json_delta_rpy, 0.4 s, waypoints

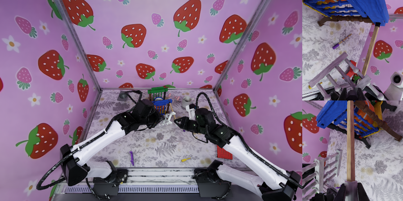R 236 -91 257, 54 64 -54, 11 -69 -71, 15. L 250 0 281, 43 -67 -60, 32 -50 80, 14. Camera -124 55 882, 64 0 -77, 0 -100 -1

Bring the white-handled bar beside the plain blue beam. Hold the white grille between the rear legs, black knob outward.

{"right": {"position": {"x": 11.3, "y": 1.2, "z": -0.1}, "rotation": {"roll": 0.3, "pitch": -0.3, "yaw": 0.5}, "grip": 0.00}, "left": {"grip": 0.00}}
